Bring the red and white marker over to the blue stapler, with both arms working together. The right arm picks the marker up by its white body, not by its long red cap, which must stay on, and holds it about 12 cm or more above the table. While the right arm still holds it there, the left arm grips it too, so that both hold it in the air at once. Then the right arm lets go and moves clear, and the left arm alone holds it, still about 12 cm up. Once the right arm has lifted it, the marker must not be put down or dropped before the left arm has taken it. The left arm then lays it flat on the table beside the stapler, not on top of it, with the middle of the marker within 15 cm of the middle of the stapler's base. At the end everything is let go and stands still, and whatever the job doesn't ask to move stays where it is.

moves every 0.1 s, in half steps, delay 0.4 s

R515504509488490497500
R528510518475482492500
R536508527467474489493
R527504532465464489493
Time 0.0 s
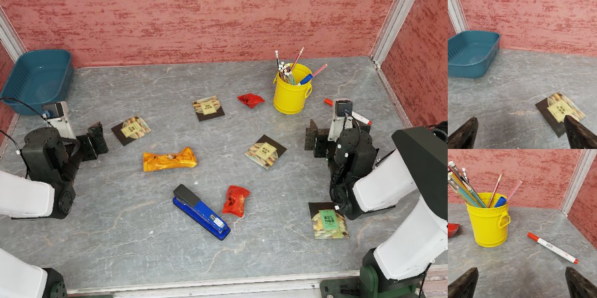C553 R566649381508518598599487494092 L413650375487529595599494516092

R516520527459458487492
R512534519453454488500
R511534515451454488494
R511528515453454488500
R513532513453454490494
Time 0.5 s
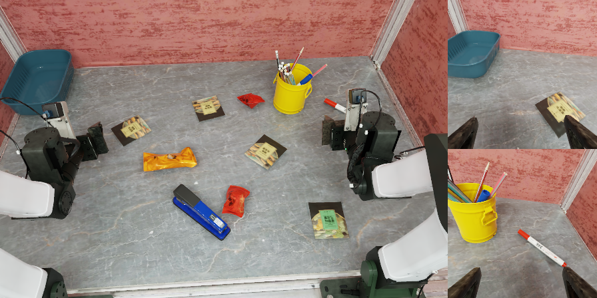C553 R576649385503531595598482502085 L413650375487529595599494516092

R515542509449456490495
R516544503449456490494
R518538501449456490500
R520534500451456492494
R520532498451458492495
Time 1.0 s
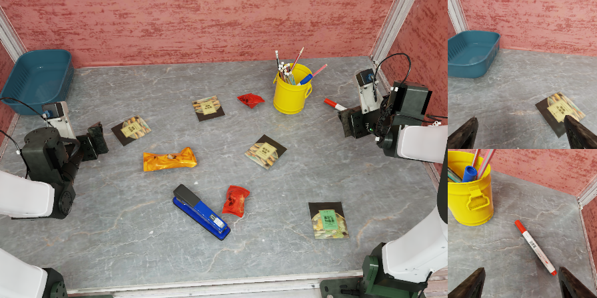C553 R585652393487557581593478530075 L413650375487529595599494516092

R520532494449460492494
R519532490449460494500
R519530486452462496494
R517528481454466496495
R512524473458472497500
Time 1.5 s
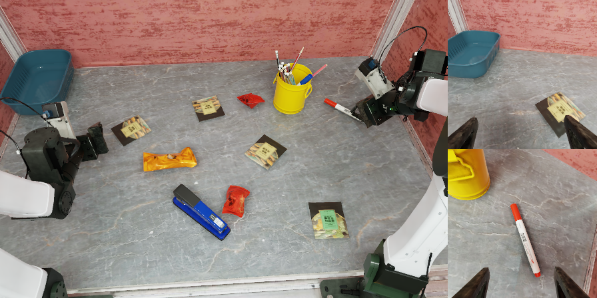C553 R593656400478578559582481554067 L413650375487529595599494516092

R501520468468480499500
R502516470472484500500
R506514473474486500500
R511512487478486498500
R513512487478488498500
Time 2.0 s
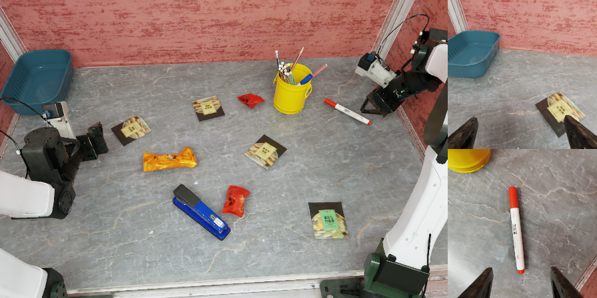C553 R598659403474589538570490571061 L413650375487529595599494516092

R511512483476488498500
R509512483476488500500
R504510480480492502500
R500510476484494503500
R496508474486496503500
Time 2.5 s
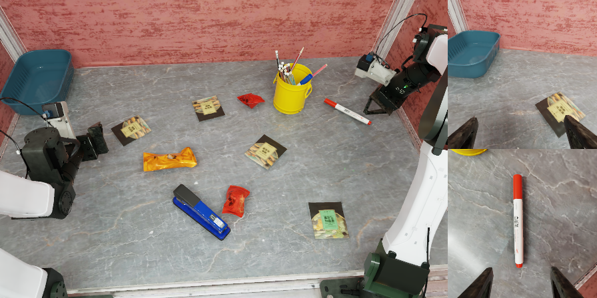C553 R600660404474593527564495577061 L413650375487529595599494516092

R498506480490498503500
R499506486492498503500
R499504488492498503500
R499504490494500502500
R497504492
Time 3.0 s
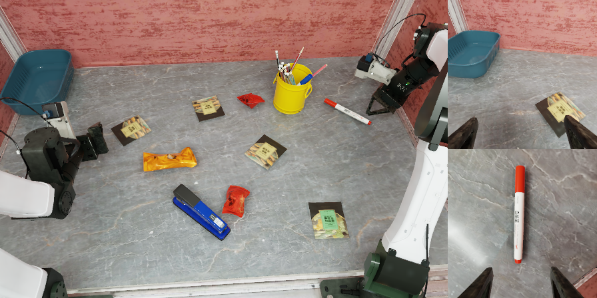C553 R601660403474594521561499579061 L413650375487529595599494516092

R498504494
R498504496
R498502496
R498502498
hold
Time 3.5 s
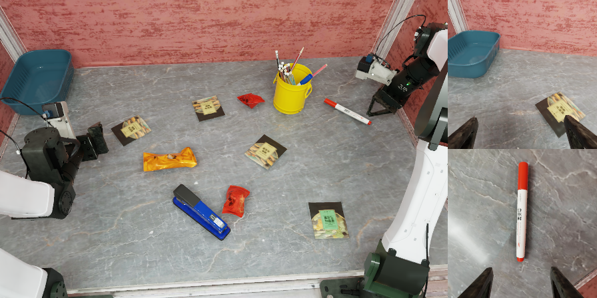C553 R601661402474595519561501579061 L413650375487529595599494516092

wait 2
R492524503500502502488
R487542507500506502488
R483550511500506500493
R489530517504506500500
R490524525506504498491
R490524523506504498492
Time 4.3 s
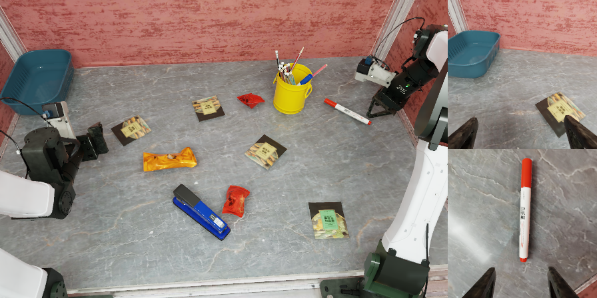C553 R601664400473595517561503579050 L413650375487529595599494516092

R487528519
R487530515
R489526517
R491522517
R491522515
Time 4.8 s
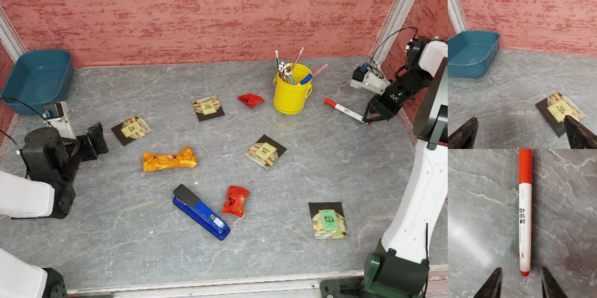C553 R600670401473595519564503577041 L413650375487529595599494516092

R491522513
R491518511
R491512511
R493508509
R493506509
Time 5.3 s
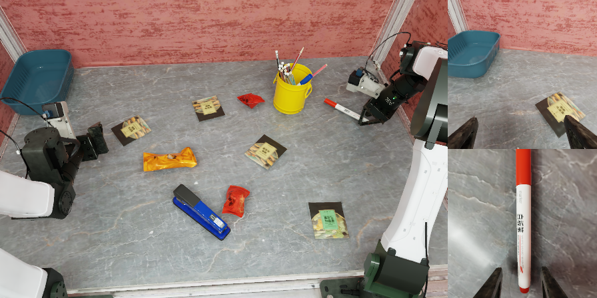C553 R599673402474595519564503577041 L413650375487529595599494516092

R493506509
R493506507
R494506506
R496504504
hold
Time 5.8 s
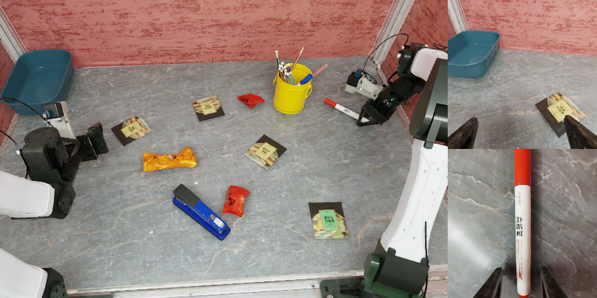C553 R598674403474595519564502577041 L413650375487529595599494516092

hold
hold
R502502502500500500460
R502502502500500500460
R500502498500500500483
R500502496498500500489
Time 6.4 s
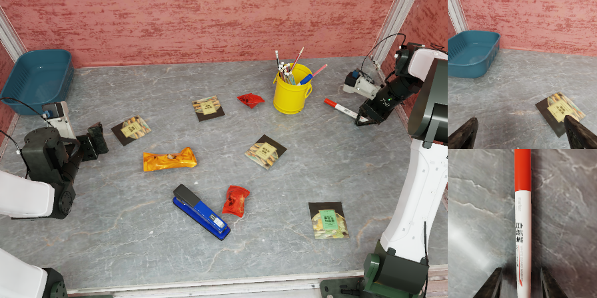C553 R598675403474595519564502577041 L413650375487529595599494516092

R500502494498500500489
R500502496498500500489
R494478476 L508486495496504496500
R491454459 L515472491489508491500
R487432443 L521454490487510487500
R492430454 L518456497493508489500
R495410462504504506490 L524472494487510487492
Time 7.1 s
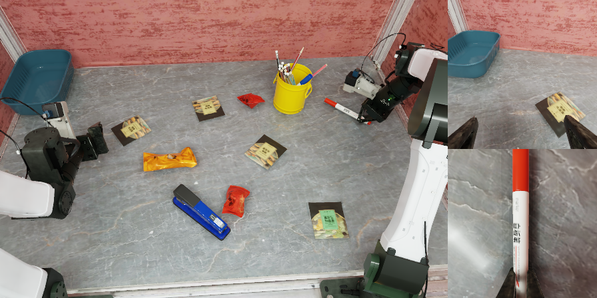C553 R598675404475594521564501576013 L413650375487530594599494516092

R495398464507510511490 L529492486479512486492
R488390451503512518490 L537478485479514484500
R489404461503512518490 L529470492487510487500
R481404459504512520490 L535474491487510487500
R470406454502514522490 L543482487483512485500
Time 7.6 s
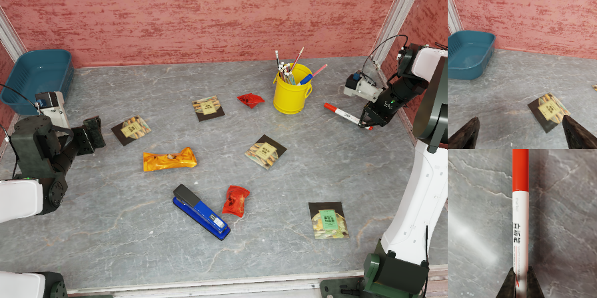C553 R595669394473595515565506576013 L416644373493537593599488512085

R461398445502514524490 L549476486483514483500
R469408458504512520490 L537472489489510487500
R461412461504514522490 L539472489489510487493
R448420458502514524490 L543478487485512485493
R436418449500516526490 L551472488485514483500
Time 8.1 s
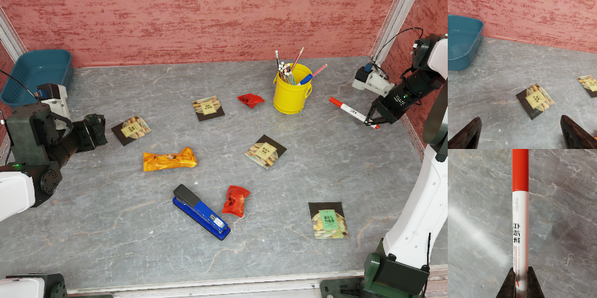C553 R592657386465593514570516570013 L422639371502545589598482507085

R447424462504512522490 L539472491491510487500
R439426469506514522490 L541474489491510485500
R424436472504514524490 L545478488489510485500
R409440465502514526490 L553470490487512483500
R428442478506512522490 L544470492491510487500
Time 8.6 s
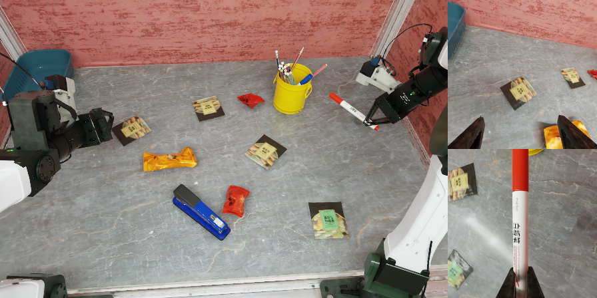C553 R586647377457589514574526563013 L429636370511552585597475503079

R429446486508514521490 L541476491489510487492
R423452490508516521490 L543482489487510485492
R407458487504518526490 L553480488485512483500
R425456496508514521490 L542482493489510487500
R430456502510516521490 L541486491487510485500
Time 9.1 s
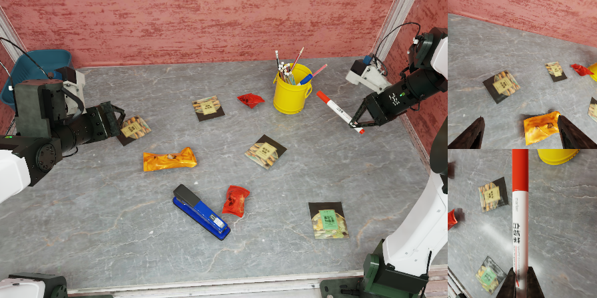C553 R573642371449585513575536556013 L436633369520557580595468500075

R426460504510518523490 L545486488485510485500
R410464499508518525490 L555482490483512483500
R426460504512514523490 L544480492489510487500
R429456510512516523490 L541482491487510487493
R425456510512518525490 L543484489485510485493
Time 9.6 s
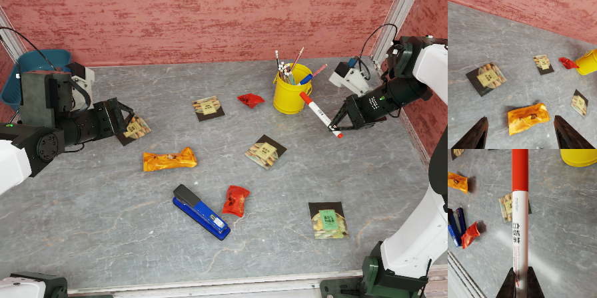C553 R559642367443581513576546546013 L444631367529562573592460498071

R410458505510518527490 L553480488485512483500
R426456506512512525490 L543482490487510485500
R429452512514516525490 L543484489487510485500
R425452514514518527490 L545482488485510485500
R410454507512518529490 L555480488485512483500
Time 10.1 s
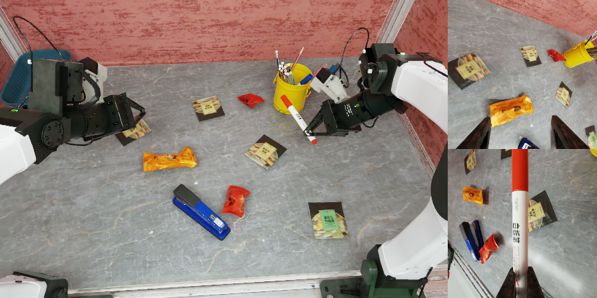C553 R543643363437576514575555538013 L452629366538565566588453496065

R427452512514514525490 L545480490487510487500
R429448518514516525490 L543482489487510485492
R425448518514518527490 L545484488485510485492
R413450511514518529490 L553482488485512483500
R431450516516516525490 L545484490487512487500
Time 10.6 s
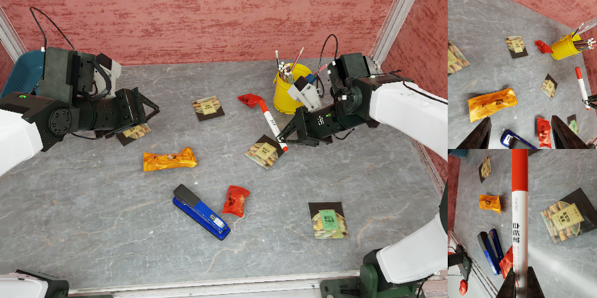C553 R529643360431571516572563530013 L460627365546566559584446495065

R434444523518520525490 L545486490487512485500
R428440526518522527490 L548486492485512485500
R415442517516520529490 L554488492485512483500
R429440518518518527490 L546486492487510485500
R442440527518518527490 L538492493489510487492
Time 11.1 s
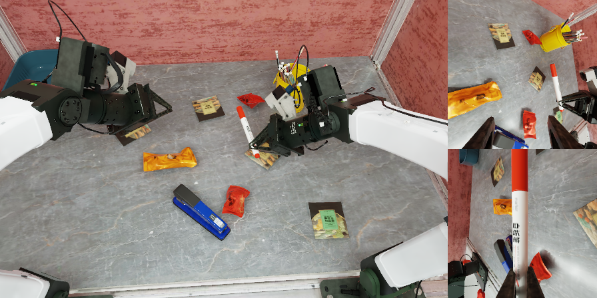C553 R514644357426564519567571520013 L468625363555567550579439495057

R450444530518518525490 L534494497491508489492
R452448524516516523490 L532496499491508489500
R456454522514512521490 L530496502493508491500
R464456521516512519490 L526492502495508490500
R470456522515510517490 L524488504497506490500
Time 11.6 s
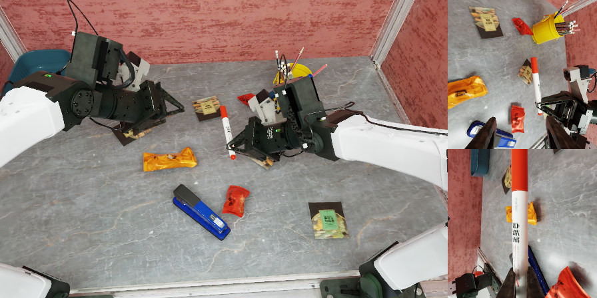C553 R502643356422558525562577515013 L475626363562567542575433496050

R471456518515508517490 L522486502499506490500
R473454518515508517490 L522486504499506492500
R473456518515506517490 L523486506501506492500
R473456518515506517490 L523486506501506492500
R479456518517506515490 L518486505501506492500
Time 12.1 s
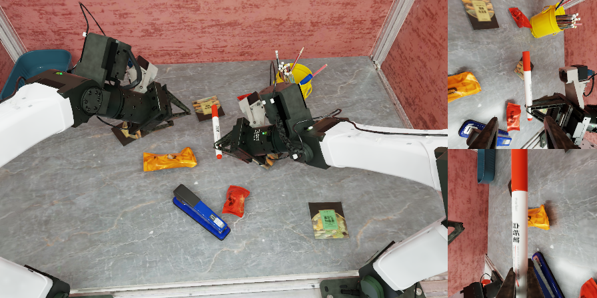C553 R495643355421555528559580510013 L478628363564567537572431499050

R483456517517504513490 L516482505504504494500
R489454517517504513490 L514482505504504494500
R491456519517502513490 L513480507504504494500
R491456517517502511490 L513480507504504494500
R491456517517502511490 L510484505504504496500
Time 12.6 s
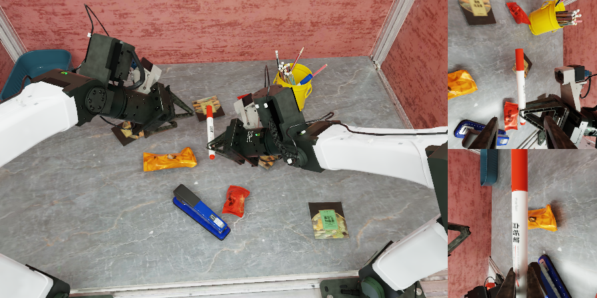C553 R492643355421553530558581508013 L479629363566567534571430499050

R491460515515502511490 L506492502
R493464511513500509490 L504498500
R494470506511500507490
R498478502506500506490
R498482502504500504490
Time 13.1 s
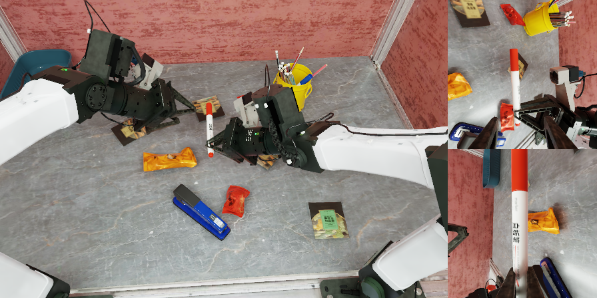C553 R492641356420551532556582510013 L481626364568565534570428497050

R500490500
hold
hold
hold
L517518513500500500494
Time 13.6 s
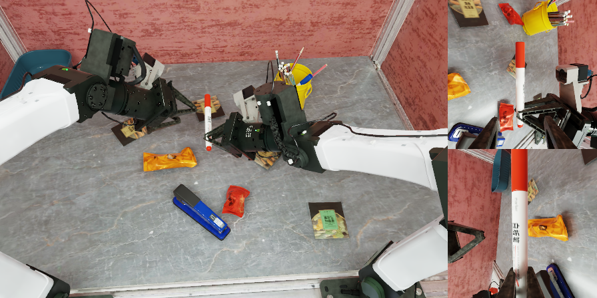C553 R491638357418546535553584514013 L481626364568564534569428497050

L532532524502500500494
L539540533
L524528528
L516518527504496502493
L516510525506494502493
L518514525504496502500
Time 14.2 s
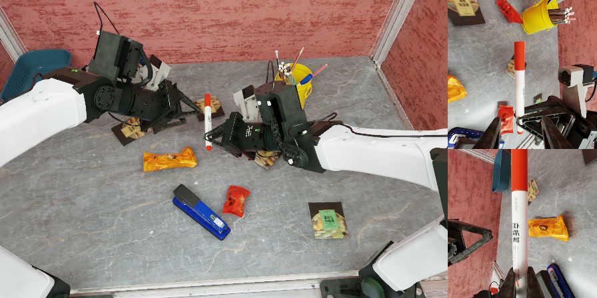C553 R491638357418546535553584514013 L486631365569565532569428495044

L516516521
L510514519502494500500
L507512517502494500500
L507510517502494500500
L507514517
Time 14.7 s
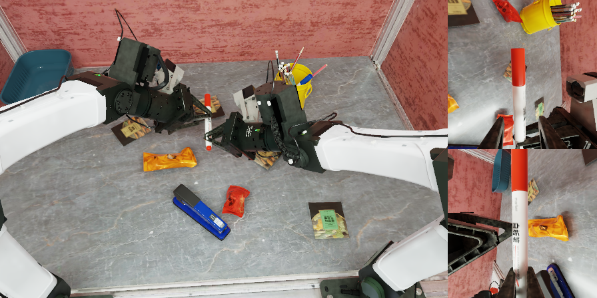C553 R491638357418546534553584514013 L490634368570565532569428494038

L507514515
L505508514
L501502510502494502500
L497500510502494502500
L495500510
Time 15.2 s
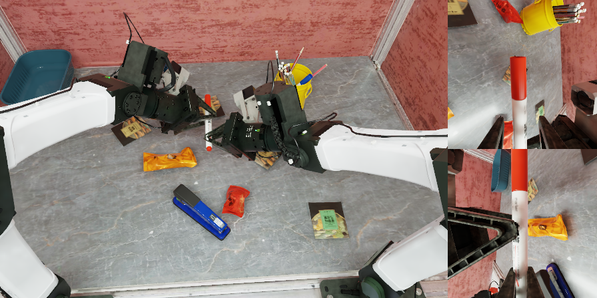C553 R491638357419547534554583513013 L492637370570564532569428495038

L495500508
L495500508
L496502506
L496502504
hold
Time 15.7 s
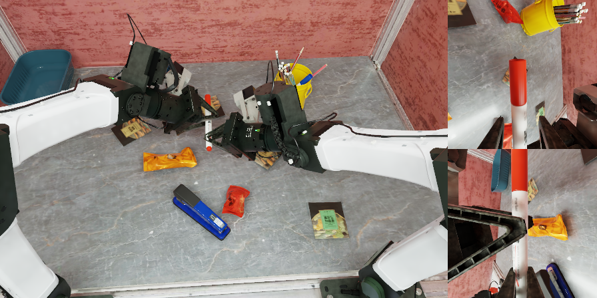C553 R491638357419547534554583513013 L493637371570564532569428495038

hold
hold
hold
L500502500500502500462
L500502500500502500462
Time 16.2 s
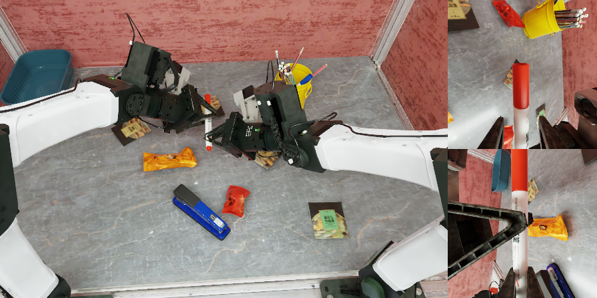C553 R491638357418547534553583513013 L492637372568564534570428496038

L500500498500502500485
L502500498500502500488
L502500498500502500488
L502500498500502500488
hold
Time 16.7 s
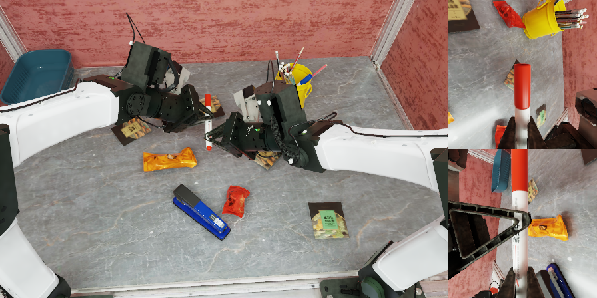C553 R491638357419547534553583513013 L492637372568565534570429496013

hold
hold
hold
R500500500502500500524
R500500500502500500524
R500500500502500500519
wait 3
R525488490500498500513
R551476480500498500513
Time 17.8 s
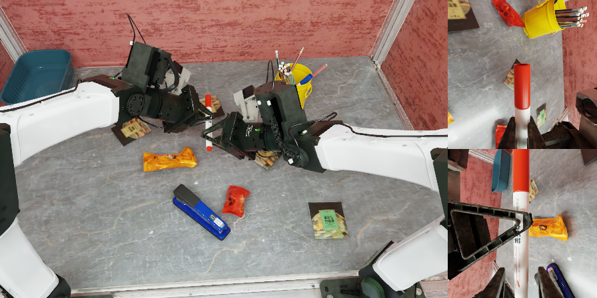C553 R491638357419547534553583513035 L492638372568565534570429495013

R556478477500500498506
R572494476494498494508
R578516474487496491508
R570532474483496489505
R574532476483494491508 L486500475495492508490
R575530480485492493508 L472500450491484517490
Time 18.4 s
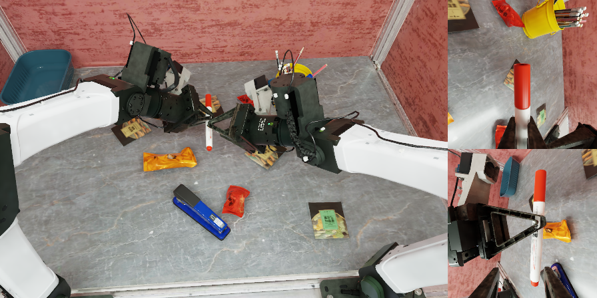C553 R498627357417540539550584519051 L493638372569564534570428495013

R565532479485490493500 L467498442489482519490
R569532484485492493508 L458498429488478523490
R571530484484488495508 L450504428486474527490
R561526483484488497505 L451518434484474527490
R535518483488490499500 L444522426482472532490
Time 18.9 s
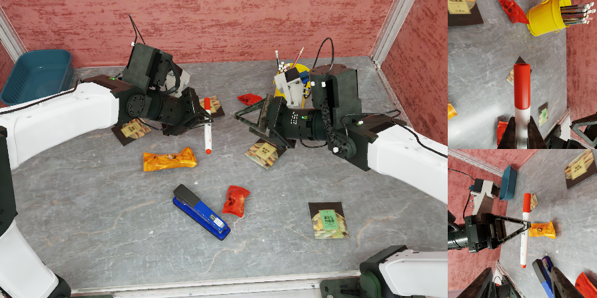C553 R514625358419542542552583517062 L491637367564569534573432499013

R504510478490488501500 L438522423481468534490
R492506477492488503500 L442522432482472530490
R495504482492492503500 L438522427482470532490
R495504486494494502500 L434526423483466533490
R495504488492494503500 L440528431484470529490
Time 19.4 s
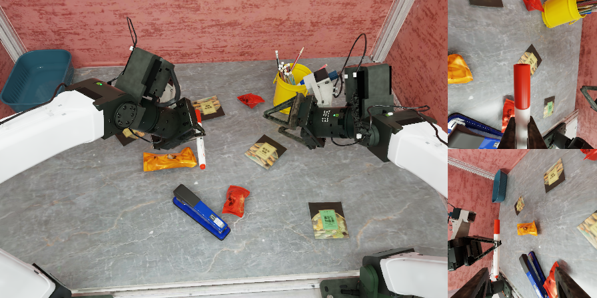C553 R525627359420546539554583514070 L486635355551579535581443511013

R497504490494496500500 L436532429482470532490
R498504494 L430540427483466535490
R498504498 L437540437484470531490
L436548431485470533490
L433554435485466535490
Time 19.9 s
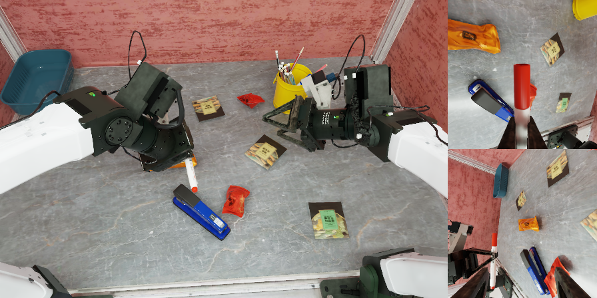C553 R525628357419546536553583514070 L481636342535587533586456524013

L437550445489470533490
L442556449489470533490
L442560458491470533490
L445564460491470533490
L451554470492476529490
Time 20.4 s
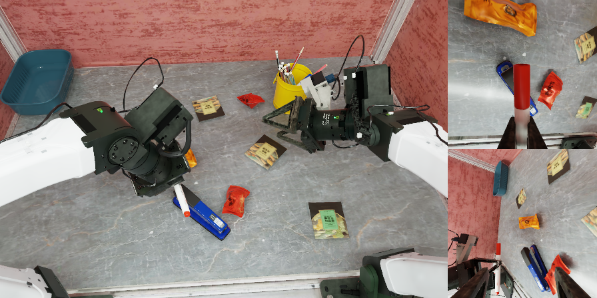C553 R524628356418546535553584514070 L475643330516595527588474539013

L454548478492480527490
L458542481494482525490
L458546481494484525490
L458544479494486525490
L460538481496486522490
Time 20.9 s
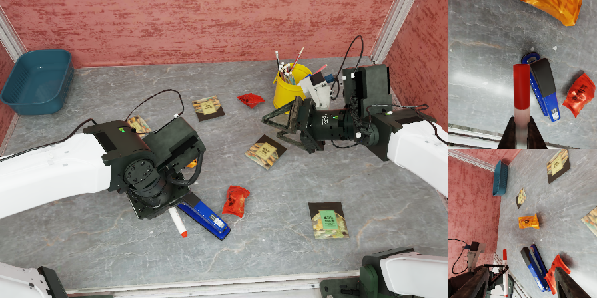C553 R524628356418546535553584513070 L472651324503597523585485550013

L463534483496488522490
L463532485498488522490
L463534485498488522490
L463530485498490520490
L465524487497492518490
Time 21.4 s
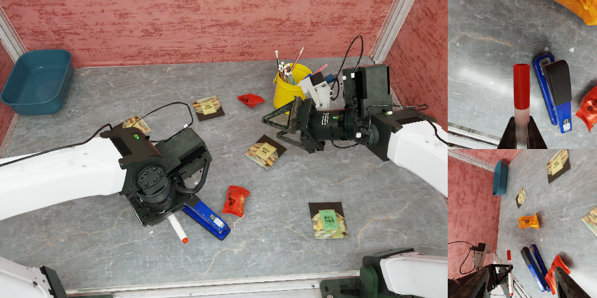C553 R524628356418546535553584513070 L471656323497598520583492555013

L465518491499494516490
L467516491499494514490
L467516491501494514490
L467514491501494514490
L471512492501496512490
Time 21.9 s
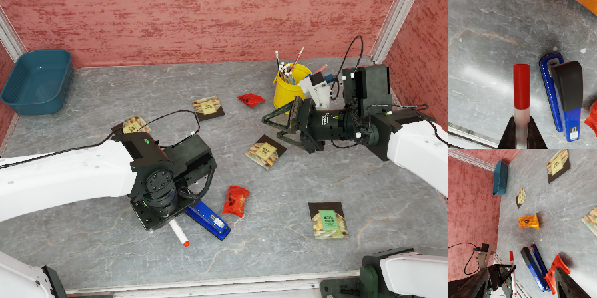C553 R524628356418546535553584513070 L470658322493598518582495558013

L482504495501498508490
L488502497498500506490
L492500497
L494500496
hold
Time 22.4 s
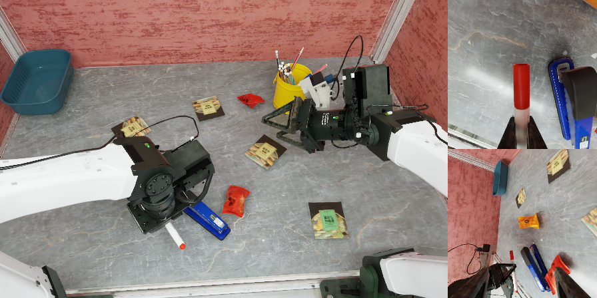C553 R524628356418546535553584513070 L467660321488598518580498559013

hold
hold
hold
hold
L498524504
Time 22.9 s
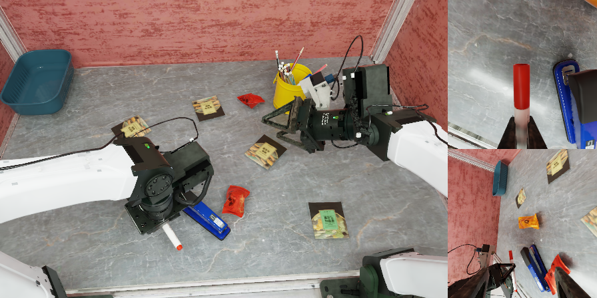C553 R524628357419546535553583513070 L466660321486597518580500559013

L497542508
L497548510
L501544518
L508536521506500494490
L510532521506500494490
L508528519506500494490
L508522519504498494490
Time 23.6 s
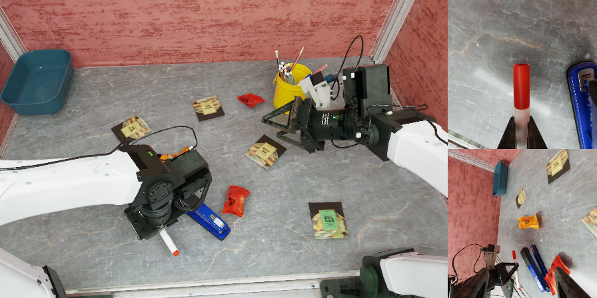C553 R524628357419546535553583514070 L463667320484597516581504559013

L506520520504498496490
L507516517
L505518514
L505518510
L505514510
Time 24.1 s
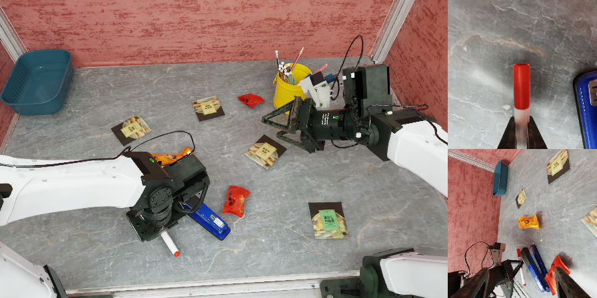C553 R524628357419546535553583514070 L463672322485597517580502559013

L505510510
L505504512
L505504510
L503504508
L503504508
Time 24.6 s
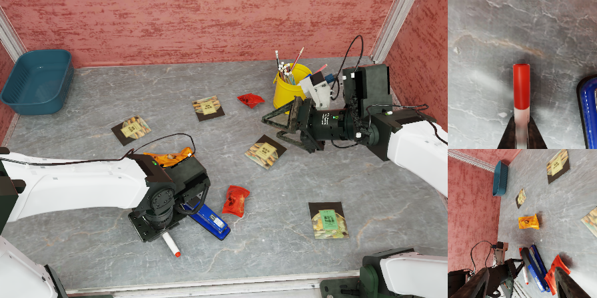C553 R524628357419546535553583514070 L464674322485597517581502559013

L501502508
L500502506
hold
hold
hold
